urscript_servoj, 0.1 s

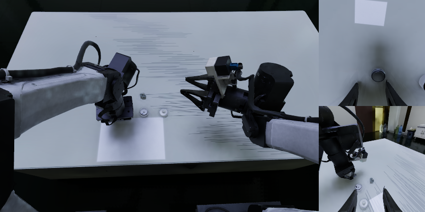R joints -3 88 28 40 -64 -17, 334 -97 159, 46 87 -15, 88 -47 -2, 37. L joints -24 107 63 -40 -5 -29, 317 108 15, 14 5 -99, 10 -99 -3, 40. Camera 64 0 561, 47 -4 -88, -5 -100 3
servoj([-0.0542, 1.5403, 0.4930, 0.6911, -1.1108, -0.2917]) # right
rq_move(152) # right
servoj([-0.4147, 1.8678, 1.1002, -0.7060, -0.0905, -0.5035]) # left
rq_move(144) # left

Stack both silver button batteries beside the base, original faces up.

rq_move(151) # right
servoj([-0.4142, 1.8455, 1.3362, -0.9678, -0.0562, -0.5081]) # left
